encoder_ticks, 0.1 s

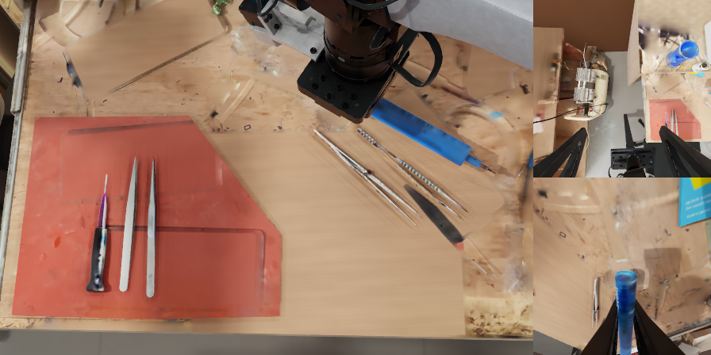R joints 52 139 124 -75 2 -5, 292 -29 44, 2 -2 -100, 84 -54 3, 20. L joints 12 76 97 -83 6 11, 273 442 306, 48 0 -88, -1 -100 0, 95. Camera 0 8 702, 30 7 -95, 2 -100 -7
2644,3631,3463,1193,2068,1994,20,2188,2911,3149,1103,2118,2178,95

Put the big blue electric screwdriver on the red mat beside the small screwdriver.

2645,3628,3474,1180,2062,1999,13,2188,2911,3149,1103,2118,2178,95
